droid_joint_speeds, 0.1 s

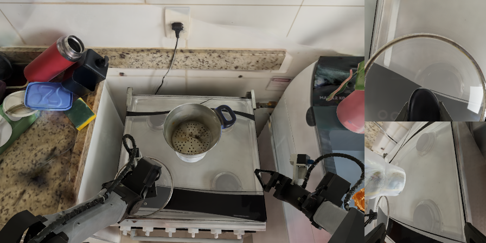R joints -36 87 20 -1 -55 -6, 263 -251 20, 66 53 -53, 0 -71 -71, 93. L joints -30 82 25 -11 -16 -37, 244 141 -15, 44 6 -89, 16 -99 2, 33. Camera 35 -4 779, 48 2 -88, 3 -100 -1

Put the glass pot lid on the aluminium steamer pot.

[0.00, 0.00, 0.00, 0.00, 0.00, 0.00, 0.00, 0.15, -0.69, 0.27, -0.91, 0.05, 0.12, 0.76]
